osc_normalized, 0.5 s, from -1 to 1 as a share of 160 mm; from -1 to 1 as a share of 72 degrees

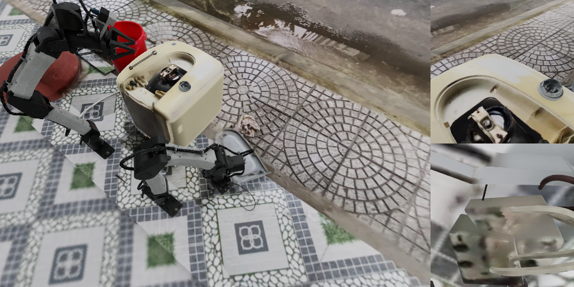R 196 -394 52, -2 2 -100, -19 -98 -2, 93. L 292 61 491, 68 -68 -27, -70 -71 1, 45. Camera -67 -585 983, 39 30 -87, 60 -80 0

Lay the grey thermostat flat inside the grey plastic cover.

[-0.007, -0.005, -0.097, -0.002, -0.001, -0.002, -1.00, 0.000, 0.000, 0.000, 0.000, 0.000, 0.000, 0.03]
